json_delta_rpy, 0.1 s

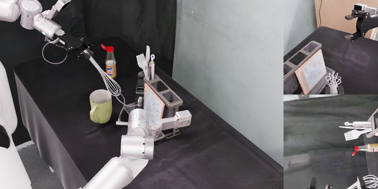R 465 -94 282, 55 83 1, -3 3 -100, 66. L 396 135 304, 49 -79 -37, -85 -53 0, 12. Camera 0 -828 931, 43 66 -61, 85 -53 1

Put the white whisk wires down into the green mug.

{"right": {"position": {"x": -1.8, "y": -3.1, "z": -0.2}}, "left": {"position": {"x": 0.4, "y": 2.8, "z": -0.3}, "rotation": {"roll": 3.5, "pitch": 2.2, "yaw": 0.0}, "grip": 0.00}}
